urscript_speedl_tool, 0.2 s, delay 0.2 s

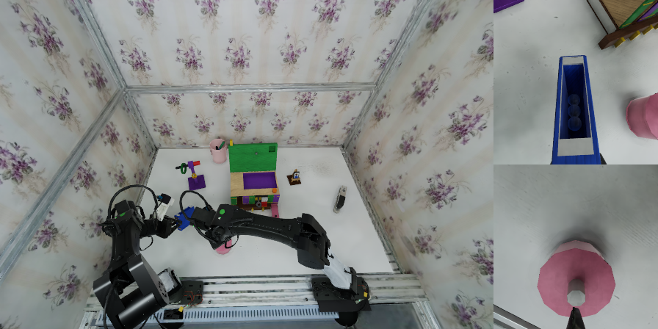R -96 785 285, -12 98 16, 83 1 56, 0. L -273 763 336, 53 71 47, 84 -35 -42, 24. Camera 884, 0 77 64, 100 0 0

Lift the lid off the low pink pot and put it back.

speedl(in_tool([0.000, 0.002, 0.000, 0.00, -0.02, 0.01]), a=5) # right
rq_move(255) # right
speedl(in_tool([0.000, 0.003, 0.001, 0.00, -0.01, 0.02]), a=5) # left
rq_move(255) # left
